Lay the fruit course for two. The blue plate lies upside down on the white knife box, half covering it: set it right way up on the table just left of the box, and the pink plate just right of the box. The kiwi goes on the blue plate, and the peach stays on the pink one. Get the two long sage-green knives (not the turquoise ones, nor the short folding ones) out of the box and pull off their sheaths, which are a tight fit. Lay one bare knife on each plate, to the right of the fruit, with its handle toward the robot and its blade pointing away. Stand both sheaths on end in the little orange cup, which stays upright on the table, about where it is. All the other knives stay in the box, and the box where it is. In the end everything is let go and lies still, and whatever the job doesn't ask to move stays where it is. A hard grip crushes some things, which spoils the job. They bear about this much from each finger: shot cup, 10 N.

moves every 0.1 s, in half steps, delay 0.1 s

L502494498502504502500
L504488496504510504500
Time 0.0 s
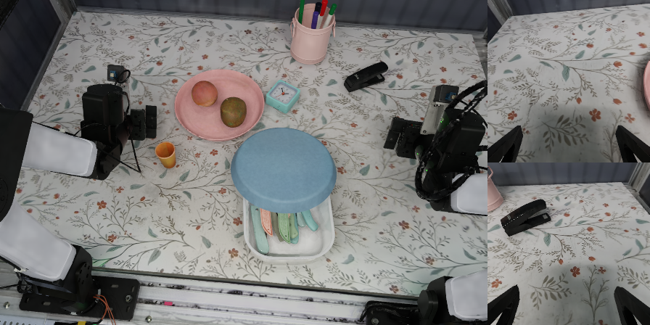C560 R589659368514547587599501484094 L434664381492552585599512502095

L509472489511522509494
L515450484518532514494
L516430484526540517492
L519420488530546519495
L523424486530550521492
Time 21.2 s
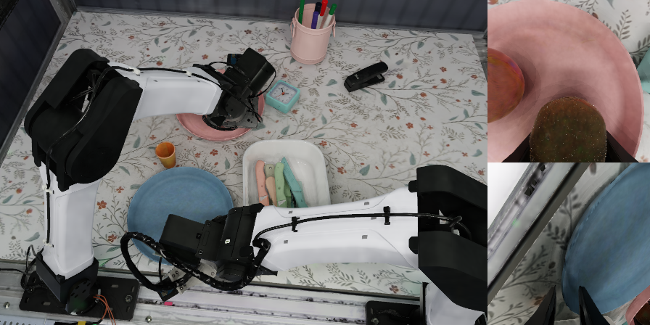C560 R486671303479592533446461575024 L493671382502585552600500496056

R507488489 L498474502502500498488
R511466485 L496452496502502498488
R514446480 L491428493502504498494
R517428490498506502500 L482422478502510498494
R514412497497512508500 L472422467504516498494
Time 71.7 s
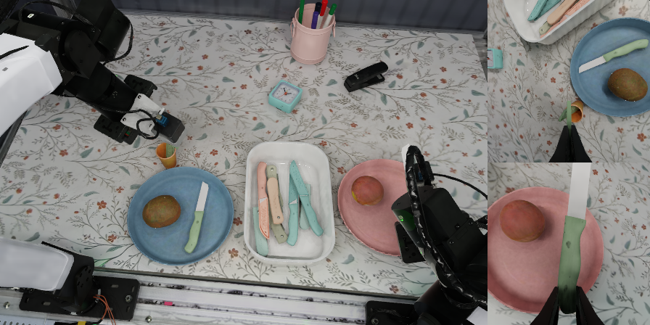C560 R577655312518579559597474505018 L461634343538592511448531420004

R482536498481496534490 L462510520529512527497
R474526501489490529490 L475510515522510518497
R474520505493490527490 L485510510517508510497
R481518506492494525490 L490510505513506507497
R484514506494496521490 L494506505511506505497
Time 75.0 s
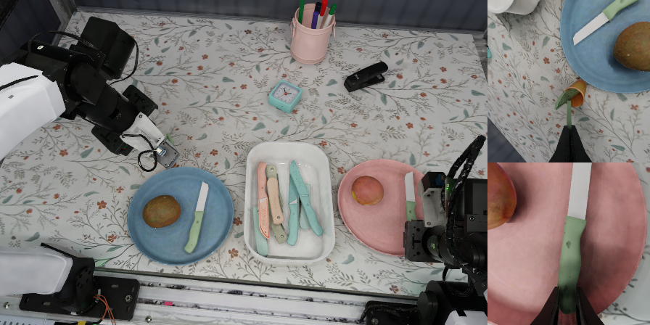C560 R579671310501590543600500497018 L458642345527594522437535431004

R499508506 L501518506492500503497
R498504504 L501528508488500505497
R498504500 L503536510486500505497
R498506498498498502516 L503542508483500508497
R498506498496498500516 L503544508483500508497
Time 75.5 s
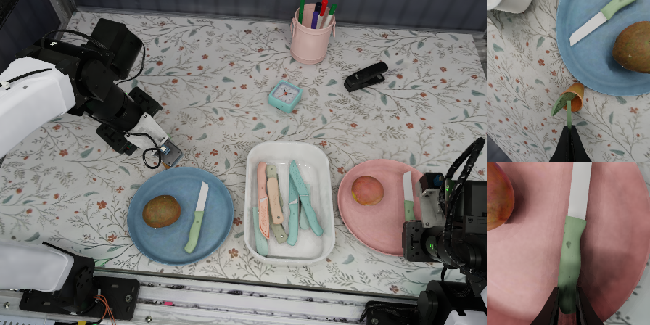C560 R579671311500590544600500498019 L458646346525596515436528428004

R498494498498498500514 L501548510481500508497
R498482498 L501552510479500508497
R500450502502500500505 L501548508481500508497
R501422508504500500505 L501542506485500508497
R501426510506500499500 L500526504490500505497
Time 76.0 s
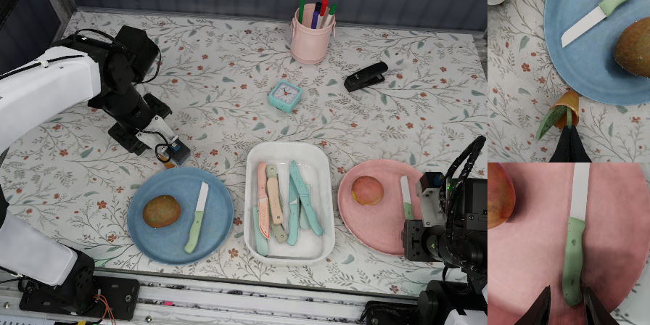C560 R579667312500590544600500499037 L459655348521598503435516425004

R501428512510500501540 L500514504
R501432512510500501540 L498508502
R499440512510500499538 L498508500
R500444516512500499518 L498510498
R501458510508502499510 L498510498
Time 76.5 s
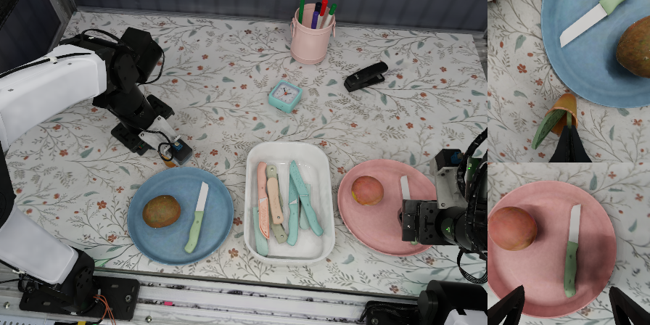C560 R580655316500586551600500499093 L459656349520598502435515425004

R503470506 L498508498498500502514
R502476504 L498508498498500502512
R502484500 L498504498498500502509
R502486500 L498504498
R502486500 L496496498502498500500
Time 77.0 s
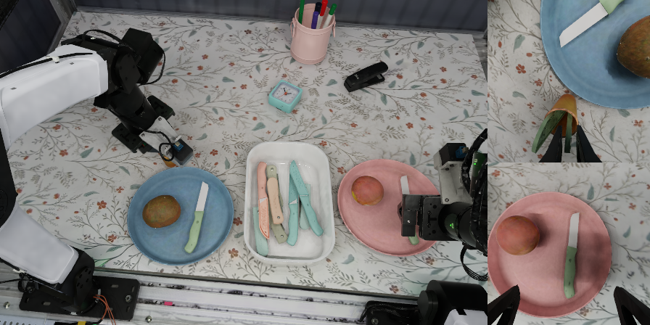C560 R580653317500585553600500499093 L459657349520598501435514425016

R502486500 L496488498506498499500
R502488500 L494468497514498497500
R500494500 L492448497521496494500
L483432494527494491500
L477428492529492491500
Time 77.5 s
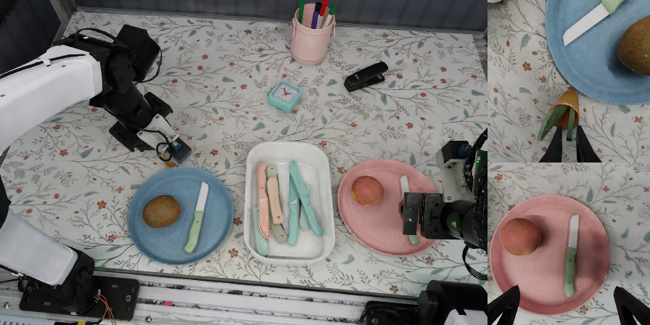C560 R579651317500585553600501499093 L459651349523597510436523427016

L459442488525484493540
L446458487520480496540
L444472486516478496526
L461486490510484499505
L469490489508486499538
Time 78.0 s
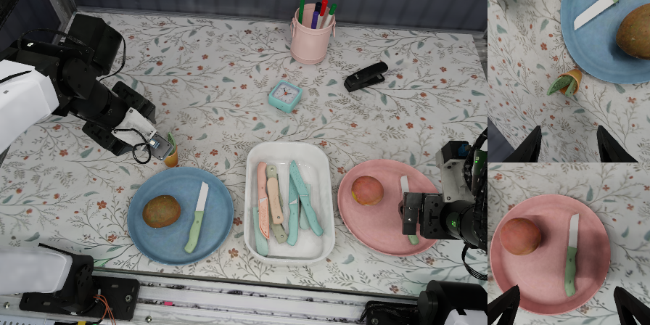C560 R580651317501585553600501498093 L451641348525593526444536425059

L471492493506488499536
L469490493506486497519
L471490493508486497500
L477492490506488497500
L481494492504490498500
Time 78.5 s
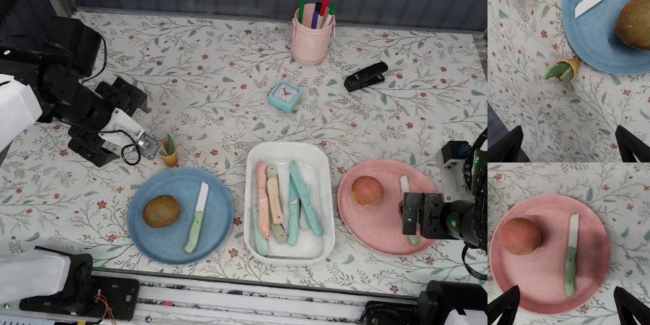C560 R580651317501585553600501498093 L447640347524592531449539423094

L481492494504490498500
L481494494504490498500
L483494492506492497500
L487496491504494498500
L493498493
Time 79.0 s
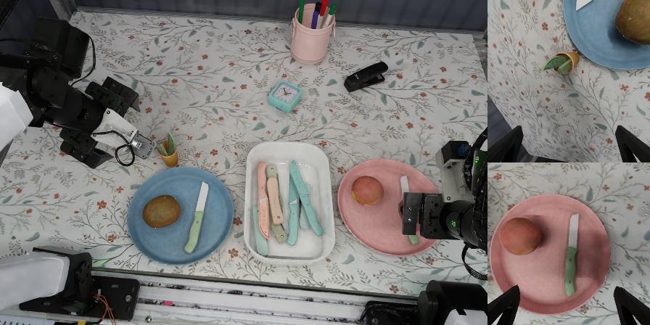C560 R580651317501585553600501498093 L444639347523591534452541422094

L495498494
L495500494
L497500494
L498500496
hold
hold
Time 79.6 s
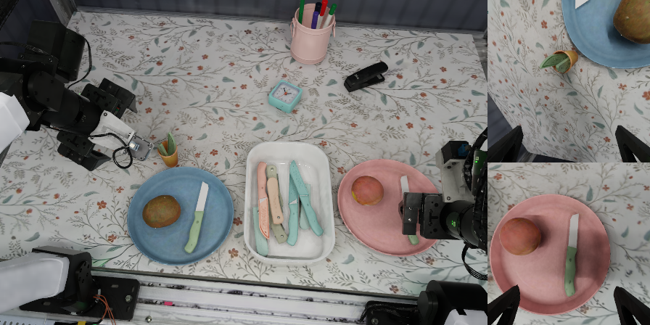C560 R580651317501585553600501498093 L443638346522591535453541422094

hold
hold
hold
hold
hold
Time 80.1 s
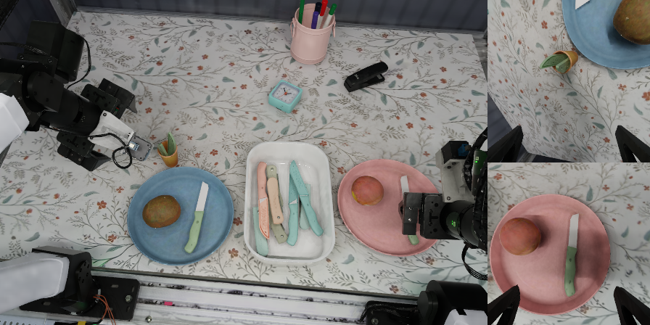C560 R580651317501585553600501498093 L443639346523591534453541422094

hold
hold
hold
hold
hold
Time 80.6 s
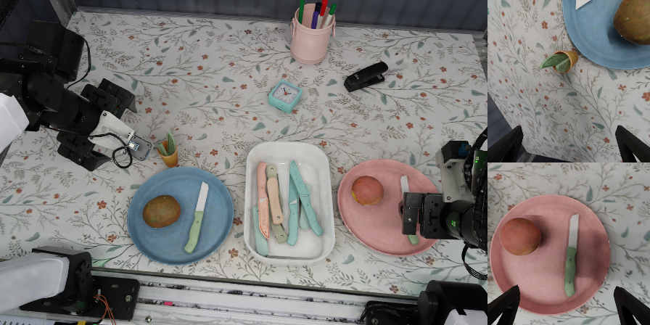C560 R580651317501585553600501498093 L443639346523591534453541422094

hold
hold
hold
hold
hold
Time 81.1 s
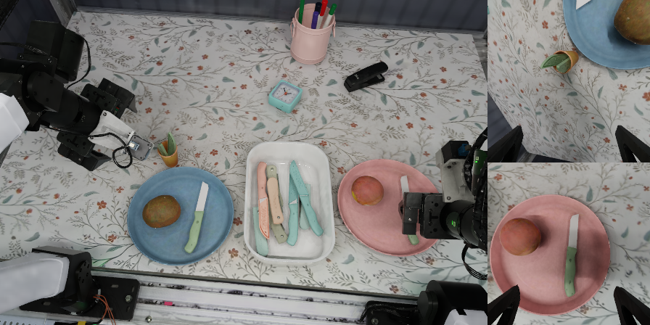C560 R580651317501585553600501498093 L444639346523591535453541422094

done
